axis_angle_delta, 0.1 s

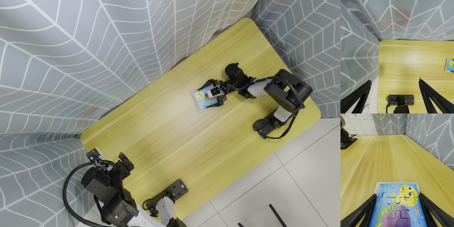R 272 -100 19, 19 91 -37, 98 -21 0, 84. L 273 351 303, 47 -1 -88, 0 -100 1, 92. Camera 257 98 1237, 4 -2 -100, -58 -81 -1

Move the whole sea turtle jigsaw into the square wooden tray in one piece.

right position: -0.1 0.0 -0.5; rotation: -0.13 0.88 -0.46 0.9; gripper: 6.4
left rotation: 0.05 -0.95 -0.30 0.1
